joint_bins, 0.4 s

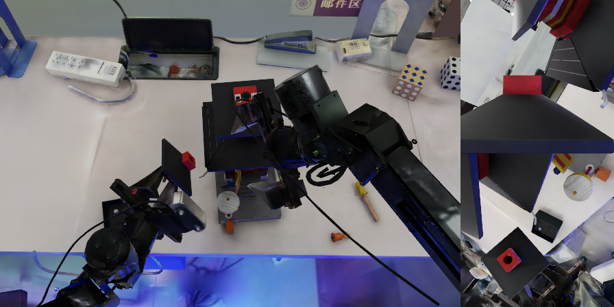R joints 37 96 105 -63 -16 103, 314 -20 276, 27 55 -79, -81 -30 -50, 84. L joints -41 67 23 41 -21 58, 320 111 208, 94 -34 -8, -25 -48 -84, 32. Camera 0 -2 862, 48 1 -88, -1 -100 -1

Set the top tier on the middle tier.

133 133 141 106 131 164 245 96 128 112 155 113 166 61
